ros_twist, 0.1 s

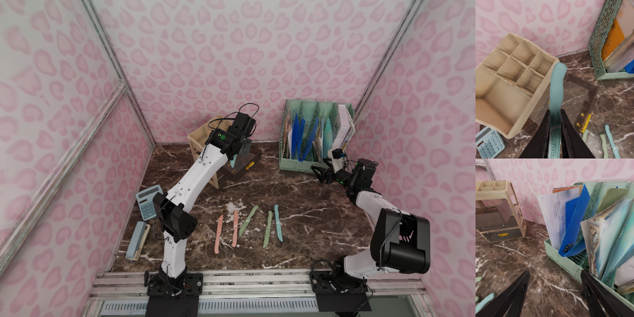R 416 -299 192, 81 53 -27, 54 -84 -2, 75. L 440 63 305, 70 -5 -71, -22 -96 -15, 17. Camera -119 63 884, 64 0 -77, -1 -100 -1

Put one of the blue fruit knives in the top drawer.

right_twist: {linear: {x: 0.000, y: 0.000, z: 0.000}, angular: {x: 0.00, y: 0.00, z: 0.00}}
right_gripper: {position: 0.076}
left_twist: {linear: {x: 0.011, y: 0.007, z: -0.021}, angular: {x: 0.03, y: 0.06, z: -0.03}}
left_gripper: {position: 0.000}
